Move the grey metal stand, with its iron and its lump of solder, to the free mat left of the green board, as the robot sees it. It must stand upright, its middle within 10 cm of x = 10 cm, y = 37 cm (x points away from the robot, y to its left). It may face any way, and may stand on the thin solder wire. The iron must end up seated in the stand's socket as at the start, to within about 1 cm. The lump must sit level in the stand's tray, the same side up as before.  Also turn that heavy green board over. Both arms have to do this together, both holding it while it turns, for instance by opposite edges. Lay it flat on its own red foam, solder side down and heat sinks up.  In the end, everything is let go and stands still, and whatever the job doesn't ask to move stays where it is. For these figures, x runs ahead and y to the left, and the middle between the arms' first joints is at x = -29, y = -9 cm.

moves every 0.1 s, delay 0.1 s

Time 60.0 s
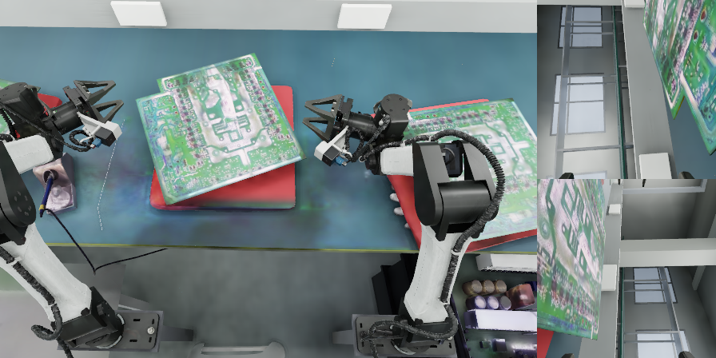C565 R518670370405503530498400504058 L409665381575511565493599491058

R500536502 L499538501
R500532502505500500500 L499535501
R500518502507500500500 L499522502504500501500
R500508502508500500500 L499512502505500501500
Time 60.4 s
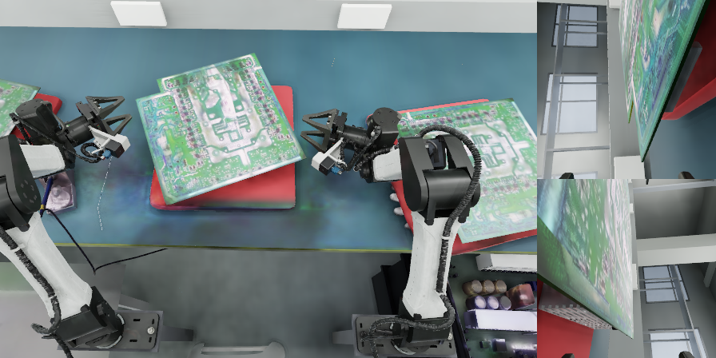C565 R518684370405505530498400510058 L409678381576512564495599488058

R500501501509500501500 L499505502504500501500
R500500500508500501500 L499503501
R497499499507500500500 L502501502502502500500
R495497498505500500500 L504500502501504499500
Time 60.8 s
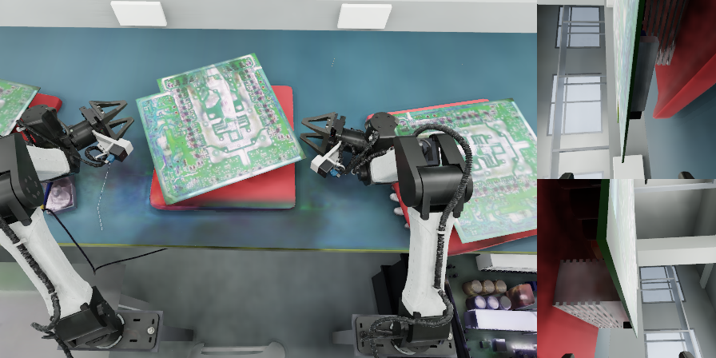C565 R518687371405504530498400507058 L409682381576511565493599492058

R490495496505499500500 L509499504502508497500
R484495494505498500500 L513495507503511497500
R480495493505498500500 L515492510504513496500
R479495493505498500500 L516489509504514496500
